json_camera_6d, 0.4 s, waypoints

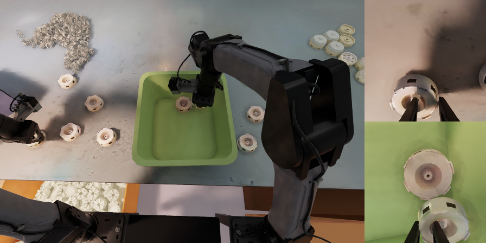R 63 -67 622, -9 39 92, 18 -90 40, 18. L -498 55 592, 1 37 93, 100 7 -4, 30. Camera 578, -1 -43 -90
{"right": {"position": [0.063, -0.067, 0.622], "rotation": [-0.979, -0.205, -0.008, 0.185, -0.898, 0.399], "gripper": 0.018}, "left": {"position": [-0.498, 0.055, 0.592], "rotation": [0.081, -0.928, 0.364, 0.997, 0.071, -0.041], "gripper": 0.030}}

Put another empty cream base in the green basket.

{"right": {"position": [0.064, -0.057, 0.635], "rotation": [-0.980, -0.201, 0.008, 0.185, -0.883, 0.431], "gripper": 0.005}, "left": {"position": [-0.494, 0.058, 0.594], "rotation": [0.081, -0.927, 0.367, 0.997, 0.068, -0.047], "gripper": 0.030}}
